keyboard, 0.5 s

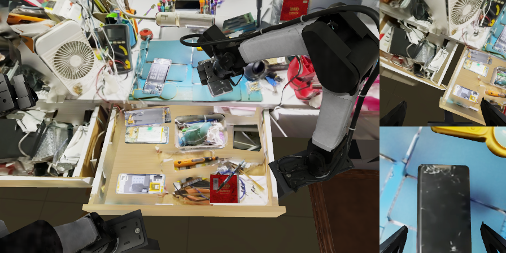R 52 681 552, -13 87 48, 96 -2 29, 91. L -394 409 274, -17 87 46, 94 1 33, 92. Camera 714, -5 89 46, 100 6 0

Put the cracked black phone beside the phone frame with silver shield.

-
